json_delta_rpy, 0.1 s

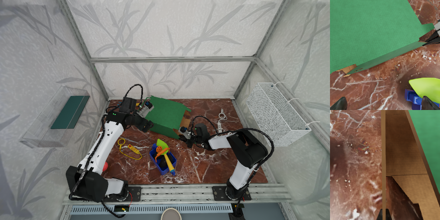R 323 -43 35, 34 76 -55, 91 -41 0, 3. L 322 166 246, 47 -45 -76, -69 -72 0, 83. Camera -133 63 882, 65 0 -76, -1 -100 -1

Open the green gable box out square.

{"right": {"position": {"x": -0.5, "y": -0.4, "z": -0.3}, "grip": 0.00}, "left": {"grip": 0.90}}
